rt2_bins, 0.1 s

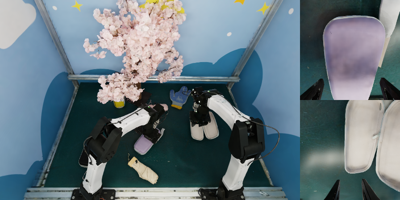R 341 -220 102, -1 0 -100, -3 -100 0, 36. L 288 53 52, 1 0 -100, -58 -82 -1, 90. Camera -122 67 891, 63 -3 -78, -1 -100 3

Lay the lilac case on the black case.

0 128 128 128 128 128 128 155 128 128 126 128 128 128 1
